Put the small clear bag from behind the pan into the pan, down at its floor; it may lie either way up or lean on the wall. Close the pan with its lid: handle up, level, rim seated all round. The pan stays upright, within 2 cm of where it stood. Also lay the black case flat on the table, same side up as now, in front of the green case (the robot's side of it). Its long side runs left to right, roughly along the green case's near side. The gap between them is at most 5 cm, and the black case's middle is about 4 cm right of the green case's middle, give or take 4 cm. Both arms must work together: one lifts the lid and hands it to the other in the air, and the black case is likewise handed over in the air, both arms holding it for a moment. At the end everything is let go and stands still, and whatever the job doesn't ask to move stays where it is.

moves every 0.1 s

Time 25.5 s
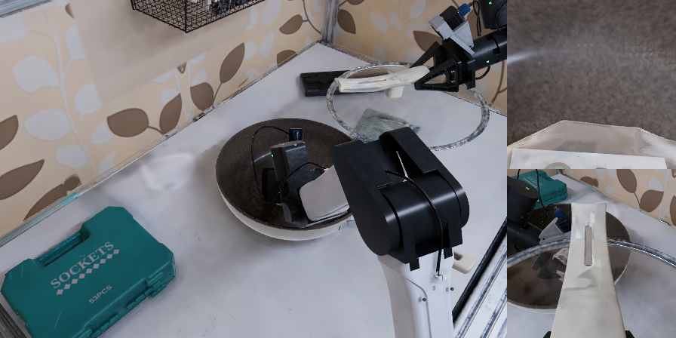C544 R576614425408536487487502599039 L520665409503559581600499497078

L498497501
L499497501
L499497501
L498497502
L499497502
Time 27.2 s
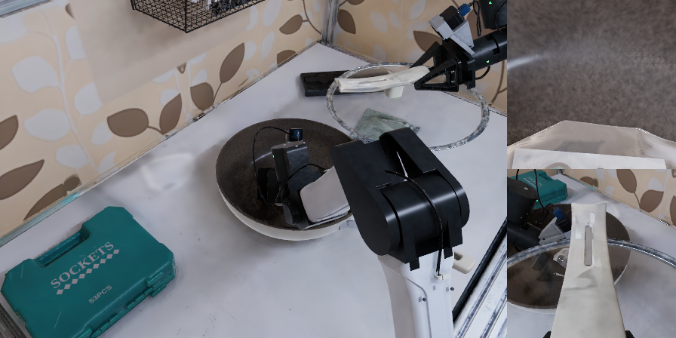C544 R576614425408536487487502599039 L519665410502558582600500497094

L499473499
L499458497
L495437493
L492422490503500501500
L489418484502500500500
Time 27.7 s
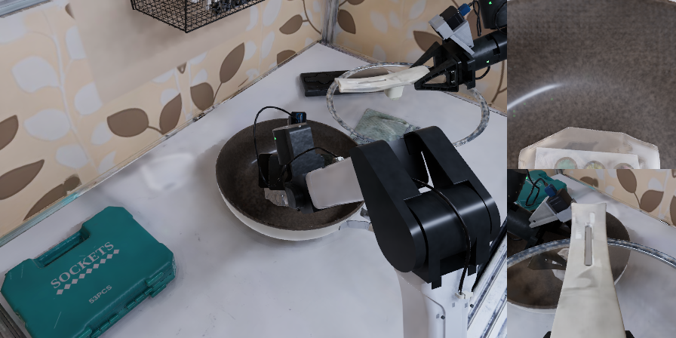C544 R576614425408536487487502599039 L520654408502558581600500497094

L486424475500499500500
R499500500 L481441461496493498500
R498500499 L480456450492489497500
R491501496500499500490 L476473437489481495500
R483501493500498500490 L471487426486474494500
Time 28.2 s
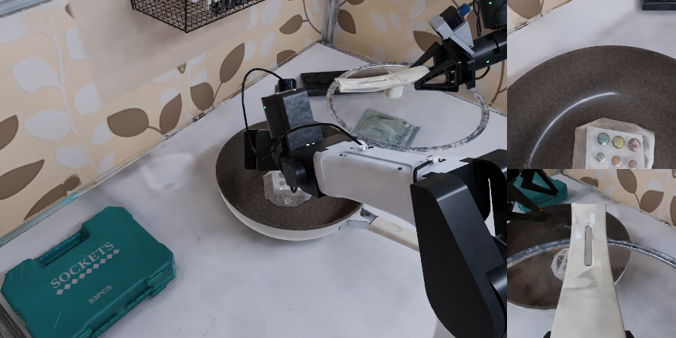C544 R575613424408536487486502599039 L511628394492558581600501510094

R468502487500496500490 L467498418484469492500
R456504484500495499490 L465503415484466492500
R446503484500495499490 L465505415485465492500
R441498486501496501490 L467507415485465492500
R439494488502497503490 L468513417487466493500
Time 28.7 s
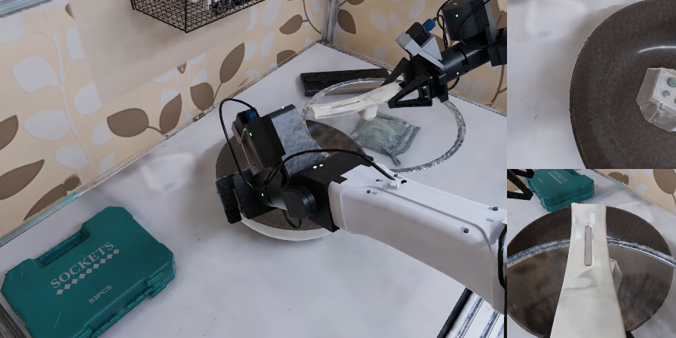C544 R559617414412539474473505596039 L497627366467571563588498548094

R438492488502497504490 L470520418489468493500
R437493486502497504490 L472529419492469494500
R437494485502497504490 L473532422494471495500
R439496484502497504490 L474530427497472497500
R442497485502498503490 L473525432499473499500
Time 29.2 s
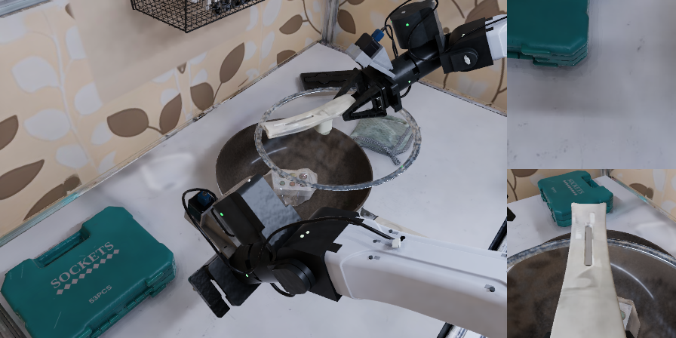C544 R537618406415539464463504593039 L486641335454580539563499577094

R449501488502499503490 L474517444501477502500
R456505490501500503490 L476511453501480503500
R466511494501502503490 L484501473502488504500
R472515496501503503490 L490495487502493504500
R477515498501504503490 L495492495502496503500
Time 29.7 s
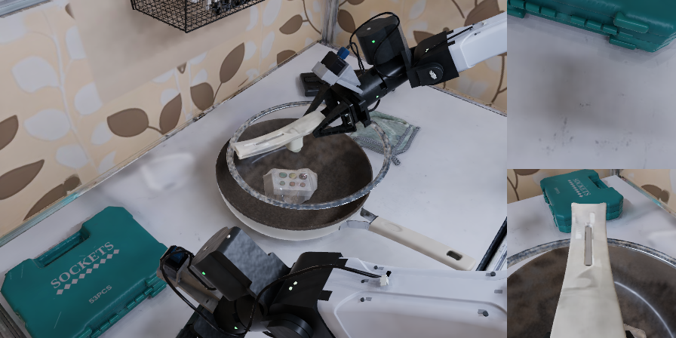C544 R525624401417539461459504591039 L480647322447580529548500588094

R479513499502504504490 L497493496501497502500
R483507501502504505490 L499495495500497501500
R487504502502504505490 L499495495500497501500
R490500502502503504490 L499495495
R491500502501503504490 L500496496
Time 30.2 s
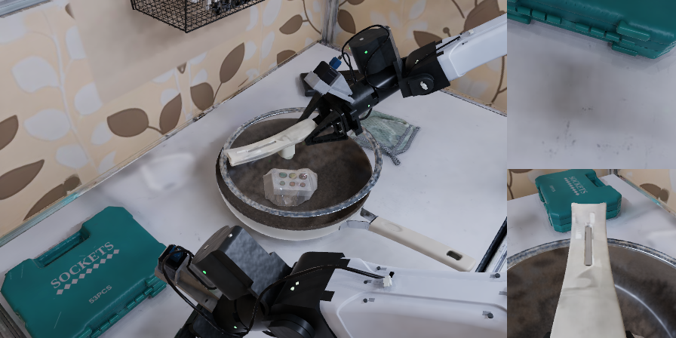C544 R522628401416538462460503591039 L479645321445578529546500589094

R492502501501503502490 L500498497
R493503501501503502490 L501500498
R493504501501503501490 L501501499
R493504501501503501490
R494504501501503501490
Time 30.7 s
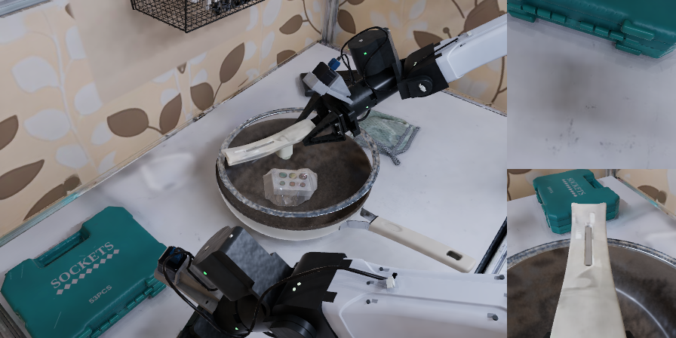C544 R521628401415538462460503592039 L479645321445579528546500589094

R496502501
R498499501
R499497501
hold
hold
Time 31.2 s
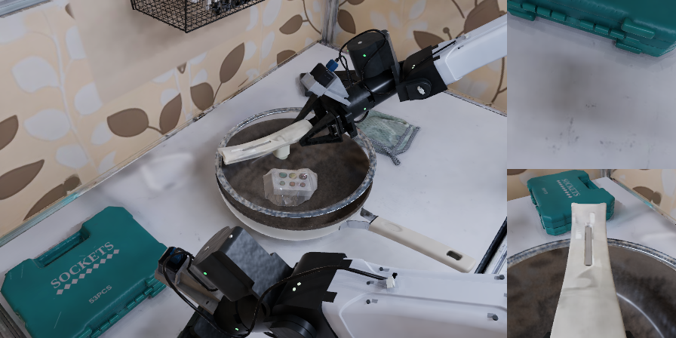C544 R519629401414537465463501593039 L479645321445579528546500589094

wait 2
R502503498500499501490
R502506497500499503490
R502510495500499504490
R502512494500499504490
R501511495500499503490
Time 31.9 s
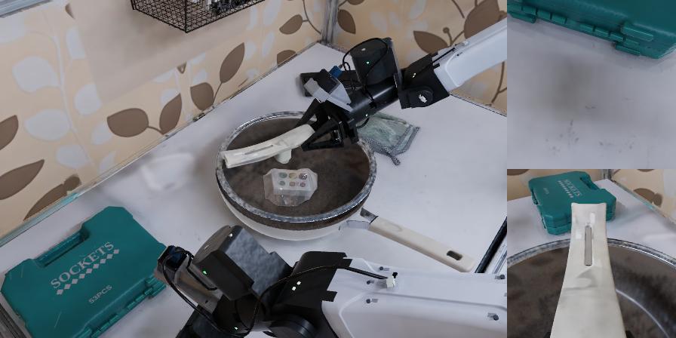C544 R520631400413535464462500593039 L479645321445579528546500589094

R499509497
R499508500
R499507500
R500508500
R500509500
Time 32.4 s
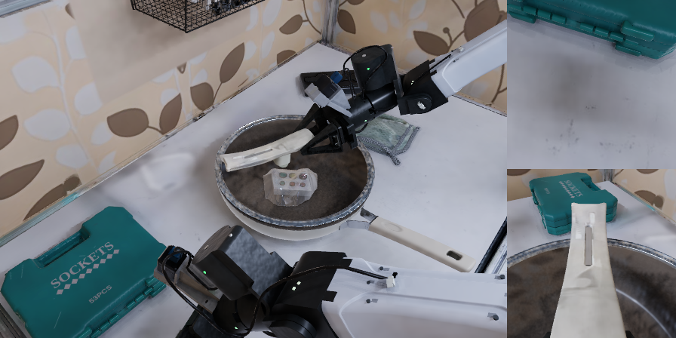C544 R520633399413533464462499592039 L479645321445579528546500589094

R501509500
R501508500
R501506500
R501506500
R501506500
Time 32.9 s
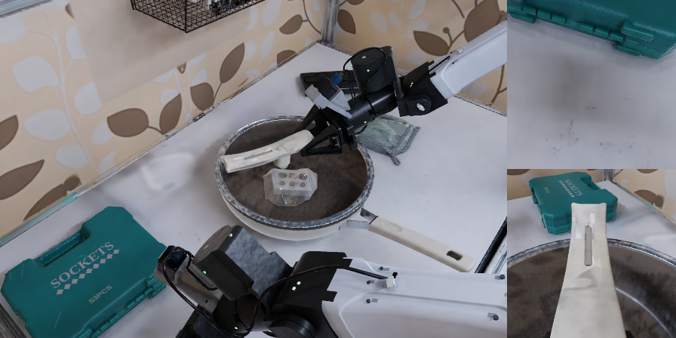C544 R520633399413533464462499592039 L479645321445579528546500589094

R501506500
R501505500
R501505500
R501504500
R501504500
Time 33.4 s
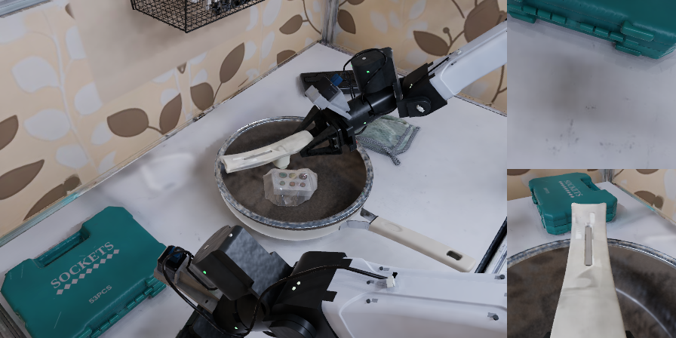C544 R520634399412532464462499592039 L479645321445579528546500589094

R501504500
R501504500
R501504500
R501504500
R501504500
R501504500
R501504500
R501504500
R502503500500500498528
R502503500500500498528
R506501502500500498525
R512508505499502494500
R521506509499503492500
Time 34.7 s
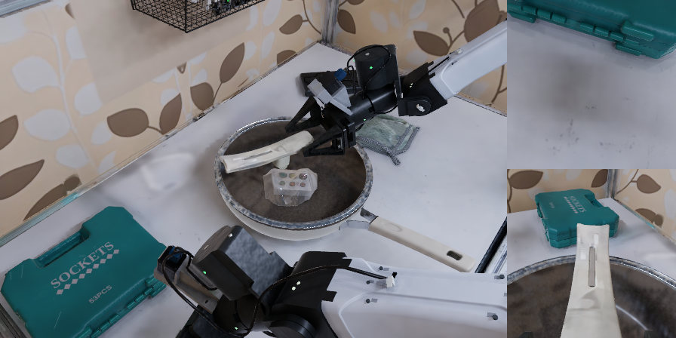C544 R519629399411526462460495591065 L479645321445579528546500589094

R529502513499503491500
R538504525500504489500
R543510533500505486500
R545523544501507483500
R545534549500508481500
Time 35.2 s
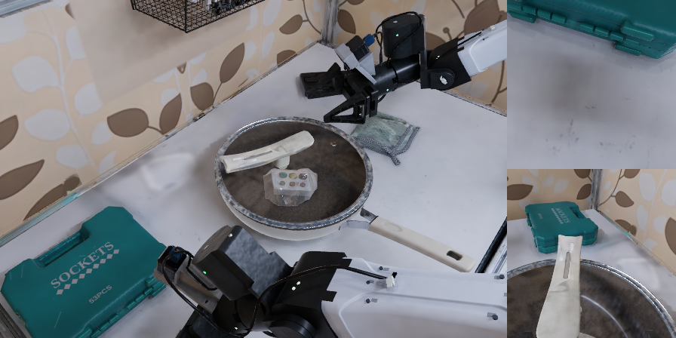C544 R530618412408523468465490593065 L479645321445579528546500589094

R546542555500509479500
R548546559500509478500
R548547557500510478500
R548545552501510478500
R549548547502513477500
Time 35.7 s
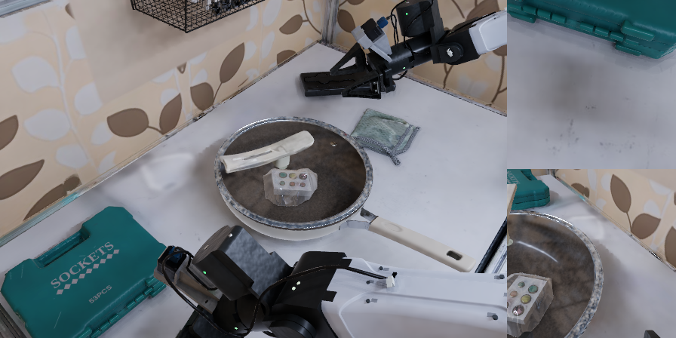C544 R544624439407534485479487597065 L479645321445579528546500589094

R551550546504516477500
R552554545506520476500
R555561543506524474500
R558569543506527472500
R560571546506529471500
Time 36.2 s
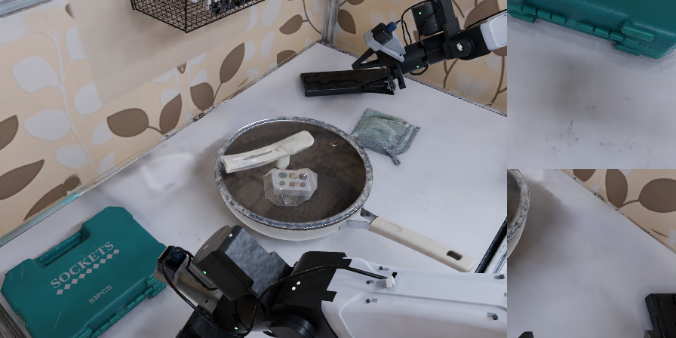C544 R560635459414548513502476597065 L479645321445579528546500589094

R560564546507529472500
R559556545508528474500
R558549541507527475500
R559546539505526475500
R558542536504525476500
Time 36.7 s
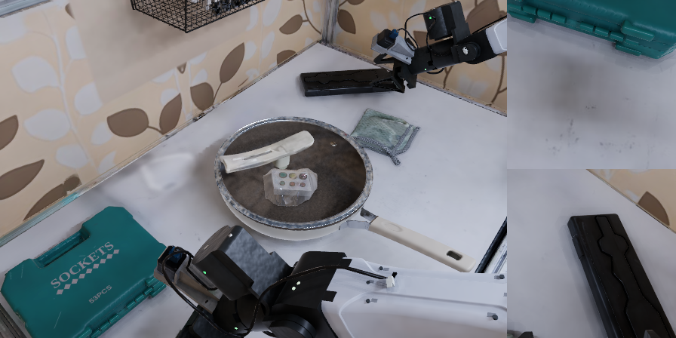C544 R575642478432556547526458587065 L479645321445579528546500589094

R558541533502524476500
R558542531501523476500
R558541530500523476500
R552538525499520478500
R546534520499518481500
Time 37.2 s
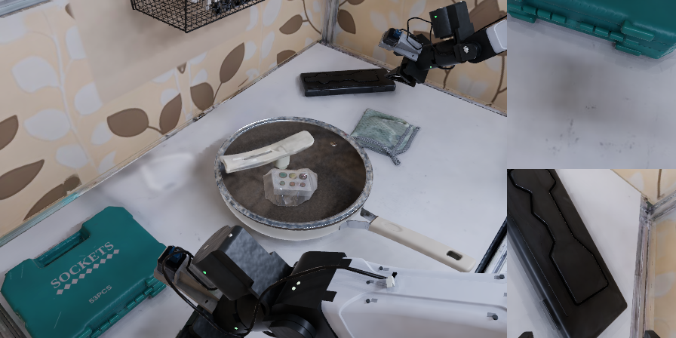C544 R590646492455558567539445574065 L479645321445579528546500589094

R534529510497513484500
R525527503495509487500
R519527497493506488500
R517528495492504489500
R517530493492504489500
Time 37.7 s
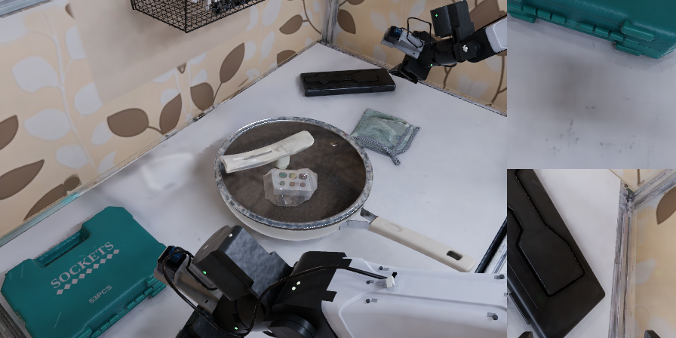C544 R593645496461557572542441569065 L479645321445579528546500589094

R517531493491504489500
R516529492491503490500
R513524491492502492500
R509516492494501494500
R505511493495500496500
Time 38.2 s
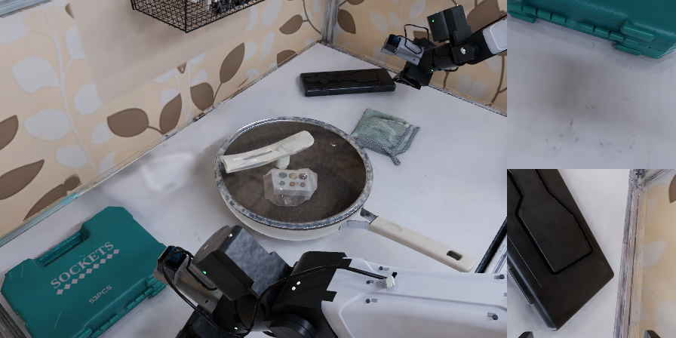C544 R597650495467563571540441570065 L479645321445579528546500589094

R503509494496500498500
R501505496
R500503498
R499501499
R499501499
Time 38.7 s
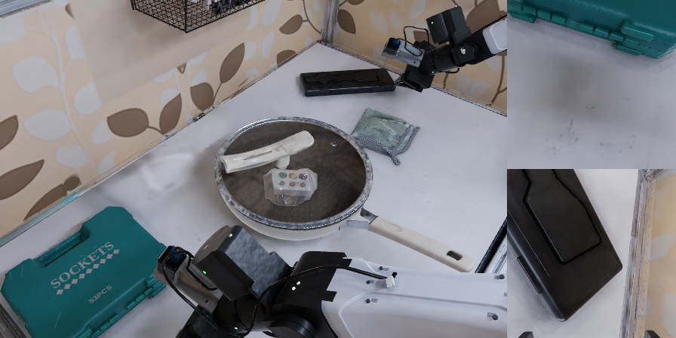C544 R598652494469566569538442572065 L479645321445579528546500589094

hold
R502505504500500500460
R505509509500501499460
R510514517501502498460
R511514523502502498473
